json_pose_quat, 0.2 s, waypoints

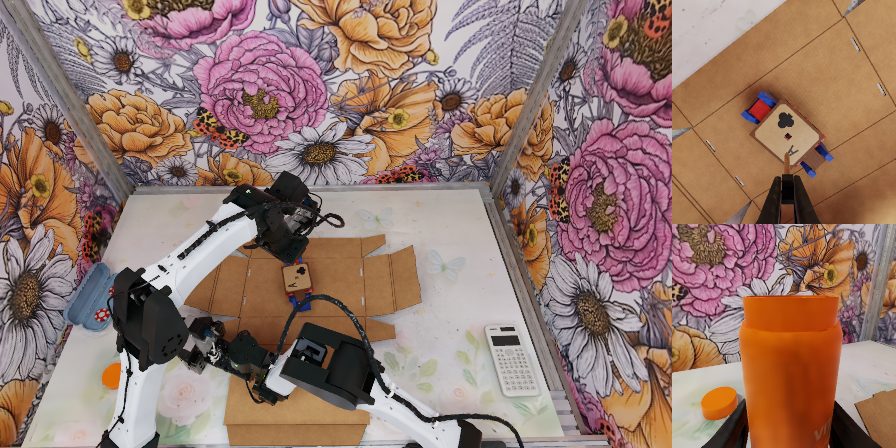R 238 270 108, 38 91 15, 92 -38 1, 53. L 397 27 159, 23 -16 -96, -58 -81 -1, 7. Camera -119 -69 897, 63 -1 -77, -2 -100 0
{"right": {"position": [0.238, 0.270, 0.108], "rotation": [0.418, -0.539, -0.365, -0.634], "gripper": 0.053}, "left": {"position": [0.397, 0.027, 0.159], "rotation": [0.041, 0.942, -0.304, 0.138], "gripper": 0.007}}

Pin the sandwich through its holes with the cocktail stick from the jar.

{"right": {"position": [0.237, 0.271, 0.105], "rotation": [0.419, -0.540, -0.367, -0.631], "gripper": 0.012}, "left": {"position": [0.401, 0.019, 0.153], "rotation": [0.045, 0.942, -0.302, 0.141], "gripper": 0.003}}
